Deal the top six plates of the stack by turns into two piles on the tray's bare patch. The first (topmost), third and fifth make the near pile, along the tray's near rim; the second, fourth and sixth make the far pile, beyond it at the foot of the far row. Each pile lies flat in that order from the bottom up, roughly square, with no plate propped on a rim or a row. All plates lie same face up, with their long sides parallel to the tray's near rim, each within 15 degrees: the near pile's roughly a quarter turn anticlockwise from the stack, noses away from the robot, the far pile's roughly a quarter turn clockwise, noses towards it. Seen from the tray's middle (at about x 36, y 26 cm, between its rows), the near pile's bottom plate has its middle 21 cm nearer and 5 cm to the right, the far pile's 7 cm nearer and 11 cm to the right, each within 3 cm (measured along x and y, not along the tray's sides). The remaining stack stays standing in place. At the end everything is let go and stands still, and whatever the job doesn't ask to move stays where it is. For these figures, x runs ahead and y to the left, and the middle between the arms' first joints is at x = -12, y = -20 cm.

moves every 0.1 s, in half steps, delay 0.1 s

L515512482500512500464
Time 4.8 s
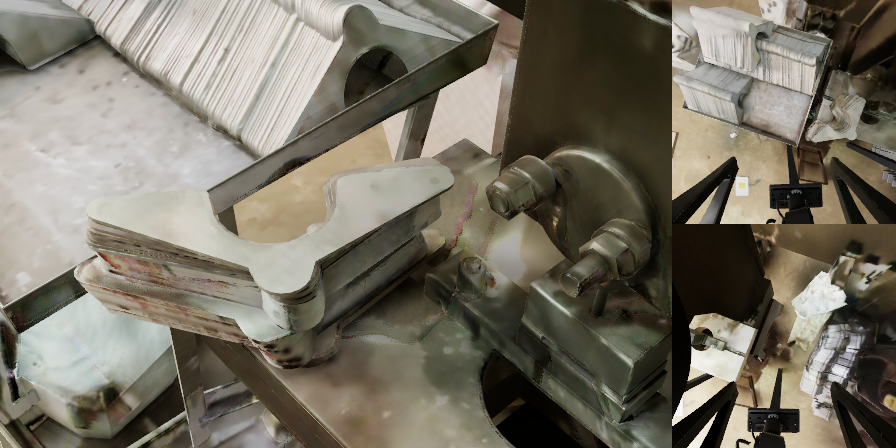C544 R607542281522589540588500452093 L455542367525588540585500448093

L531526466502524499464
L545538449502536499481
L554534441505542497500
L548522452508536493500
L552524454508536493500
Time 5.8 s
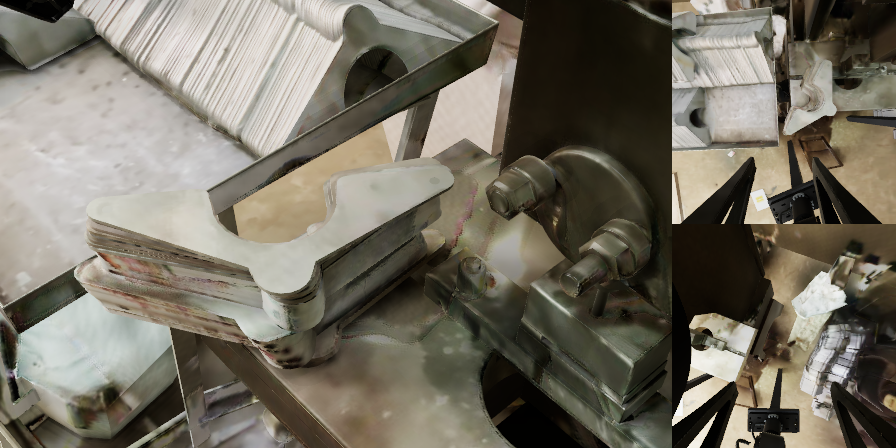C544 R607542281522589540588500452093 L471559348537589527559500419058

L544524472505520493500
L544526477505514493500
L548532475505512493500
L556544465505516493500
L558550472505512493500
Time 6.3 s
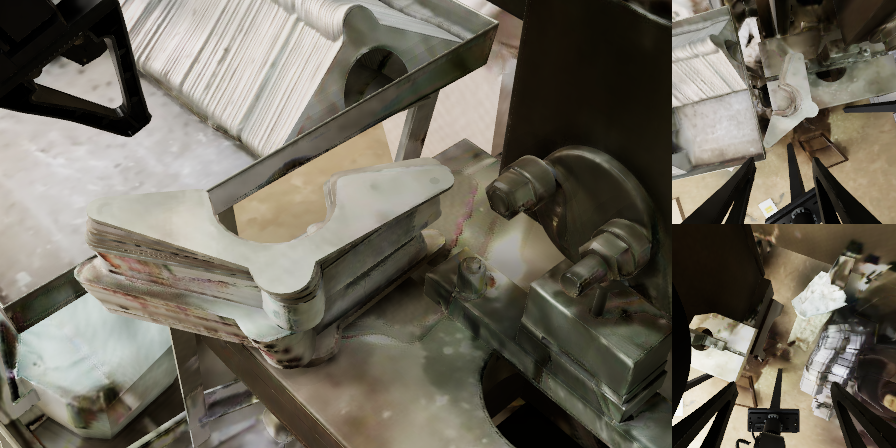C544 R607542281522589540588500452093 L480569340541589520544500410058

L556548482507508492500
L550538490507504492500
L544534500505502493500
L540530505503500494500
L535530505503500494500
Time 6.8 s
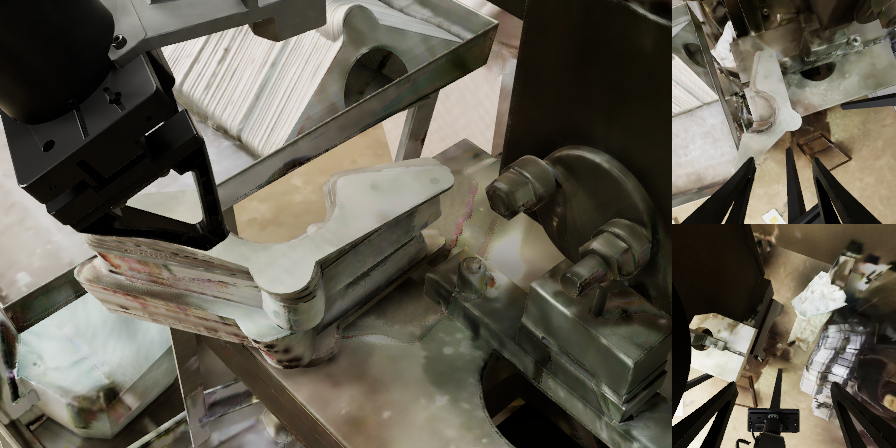C544 R607542281522589540588500452093 L488579335544588517537500407058

L529524502
L523512503
L519510505
L516512504
L514516504
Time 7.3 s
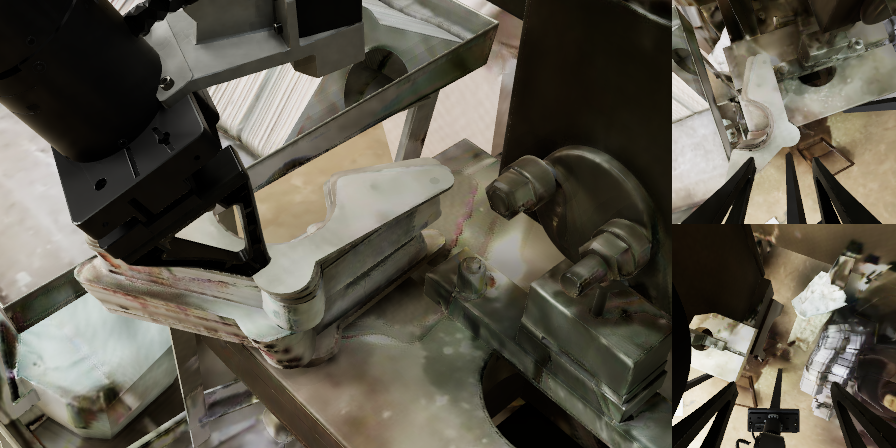C544 R607542281522589540588500452093 L492583335546587518536500407058

L513518502
L514516504
L513516502
L510510501
L507506500
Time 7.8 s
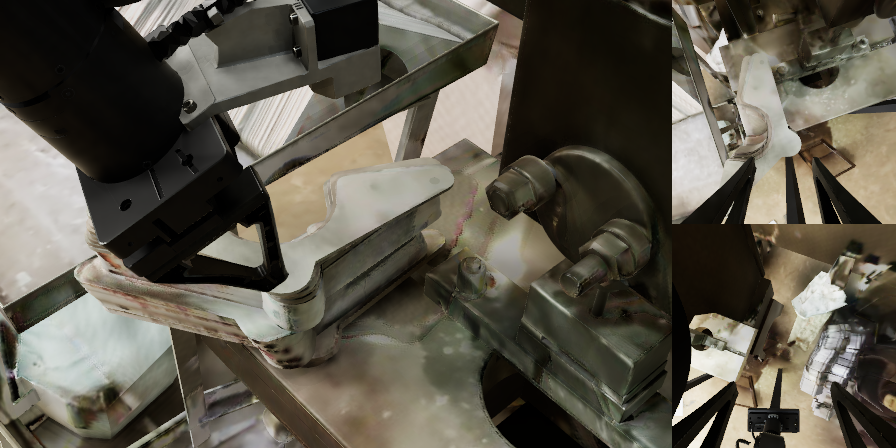C544 R607542281522589540588500452093 L494587335546587518536500407058

L504502500
L502502499
L502504499
L502504499
L502504499
L501504497
L501504497
L501504497
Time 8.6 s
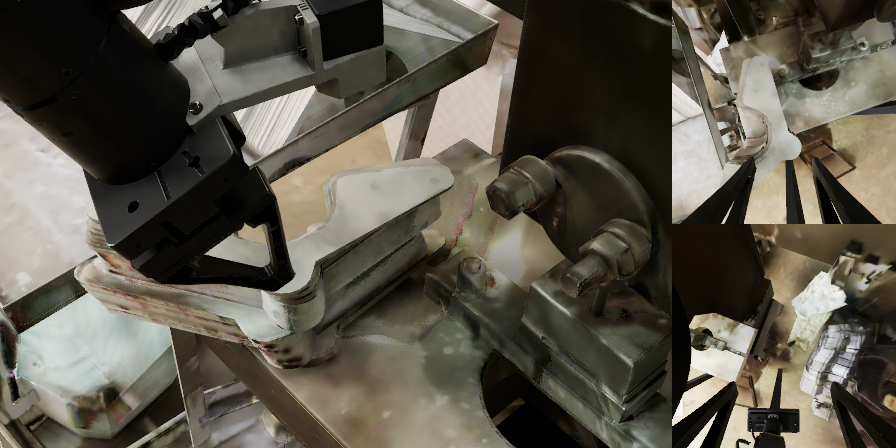C544 R607542281522589540588500452093 L495587336547587518536500407058

hold
hold
hold
hold
hold
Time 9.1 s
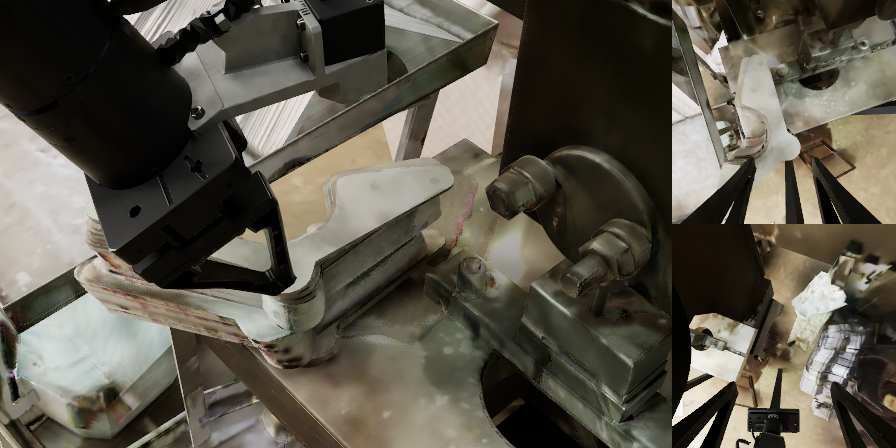C544 R607542281522589540588500452093 L495587335546587518536500407058

hold
L503506501
L507512500
L505512501
L508512502
L509510504
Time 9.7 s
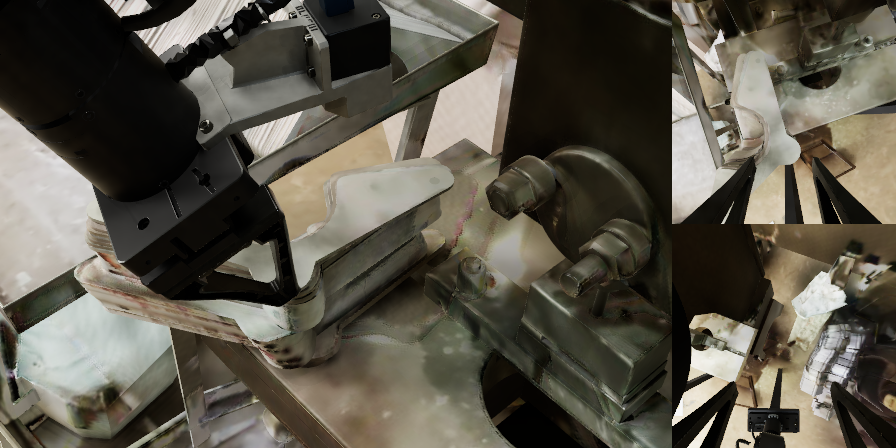C544 R607542281522589540588500452093 L495589335546587518536500407058

L509508504
L509510504
L510510506
L509508504
L506504503
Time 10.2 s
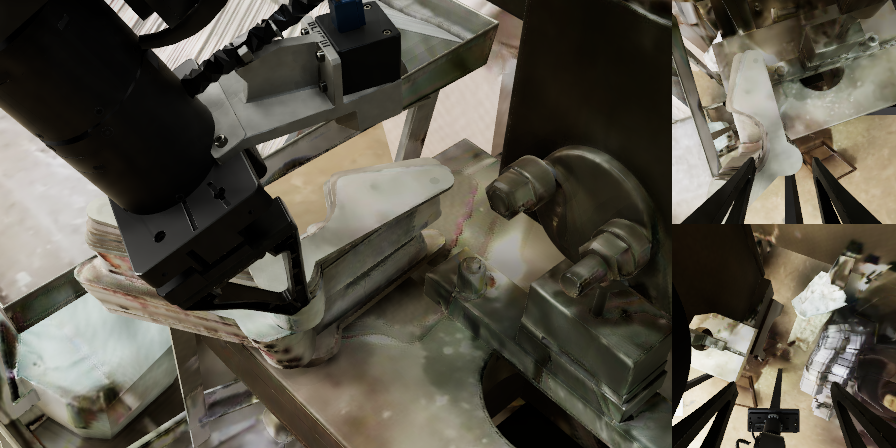C544 R607542281522589540588500452093 L497592336546587518536500407058

L504500502
hold
hold
hold
L500498500500500500492
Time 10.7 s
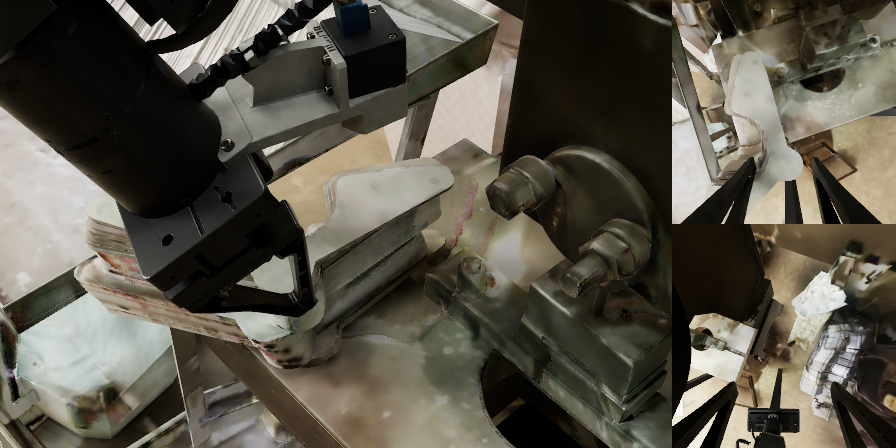C544 R607542281522589540588500452093 L497592336546587518536500407058

L500500500500500500492
L500500500500500500484
L500500500500500500484
L500500500498500501484
L499500498498502501484
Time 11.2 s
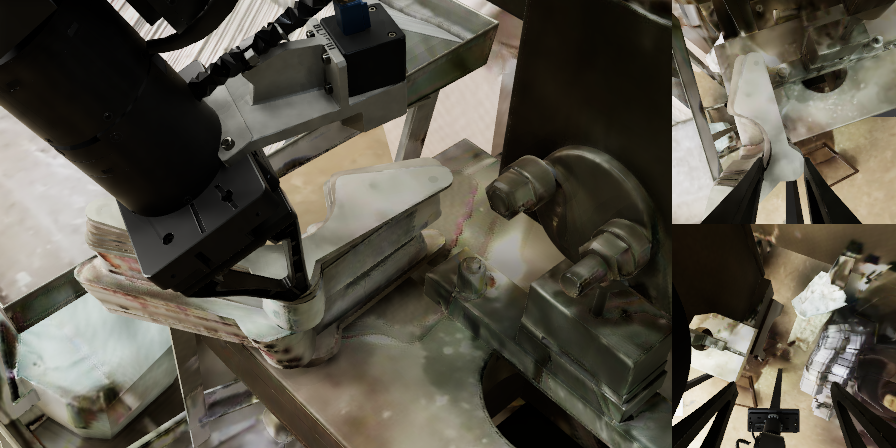C544 R607542281522589540588500452093 L497592337546587519537501407041

L499500498498502501492
L499500498498502501492
L499500498498502501492
hold
hold
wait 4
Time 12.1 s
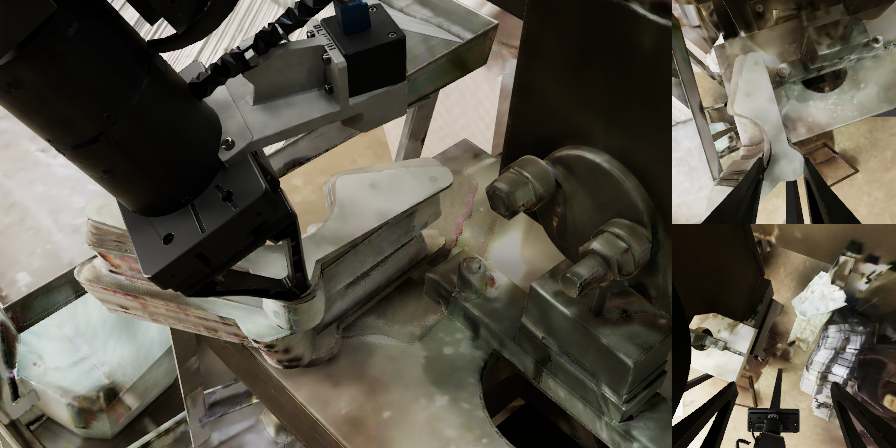C544 R607542281522589540588500452093 L497592337546587519537501407041

hold
hold
hold
L497480499498496501490
L495462503498492501490
L484450516499476498490
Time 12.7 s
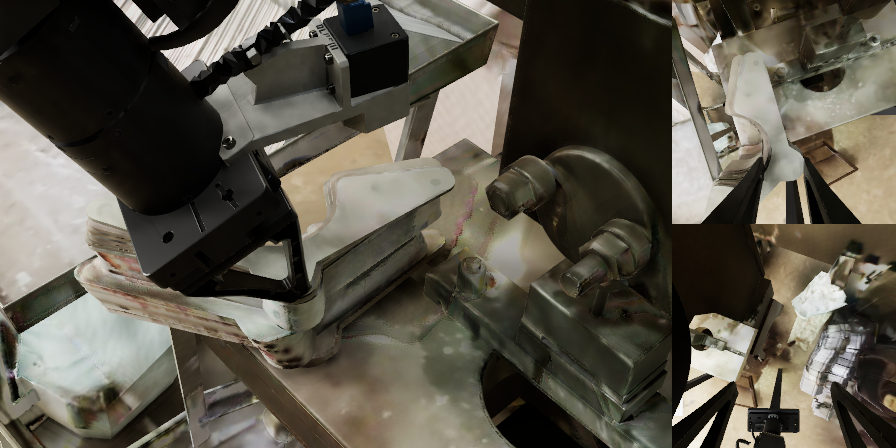C544 R607542281522589540588500452093 L497591336544588517536500407041

L478442531502462496490
L471448542503448494490
L464452550508440493490
L463462556508436493490
L461468557509436492490
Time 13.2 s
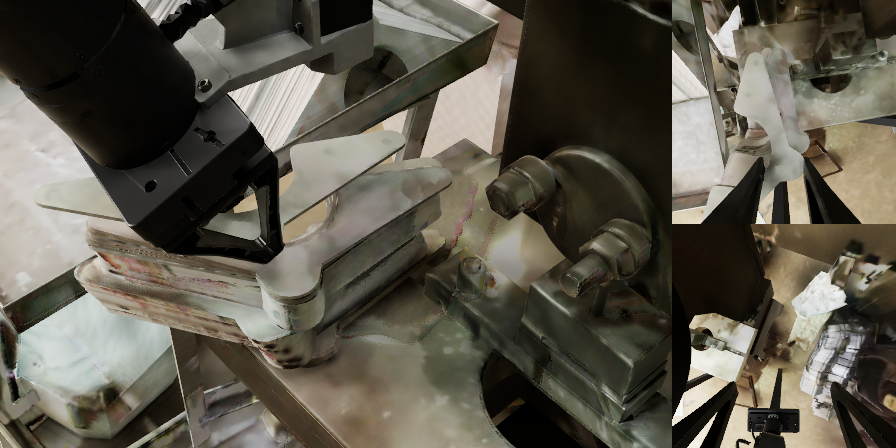C544 R607542281522589540588500452093 L492586339538590522556496417040

L463470560509434492490
L463470560511434491490
L461472561512434493490
L462474563514434492490
L461474564514434492490
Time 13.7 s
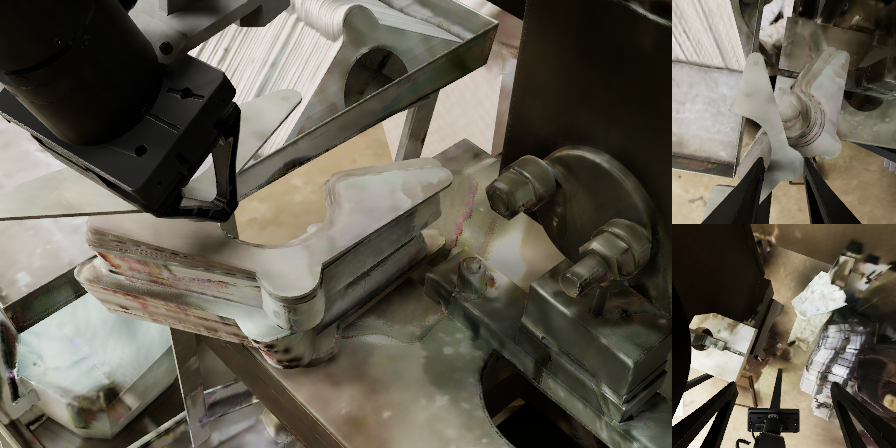C544 R607542281522589540588500452093 L486586345529591531579496439040

L461478564513434495490
L458480563513434495490
L458484563511434496490
L455488563512434498490
L455488563512434498490
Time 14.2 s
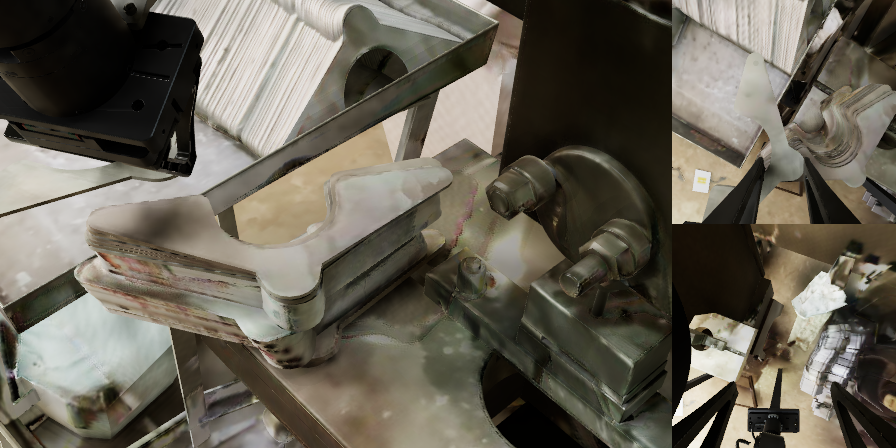C544 R607542281522589540588500452093 L479587353517591538595495470040

L454488561513434499490
L451488560513434499490
L451488560513434499490
L449490559514436501490
L449492559514436501490
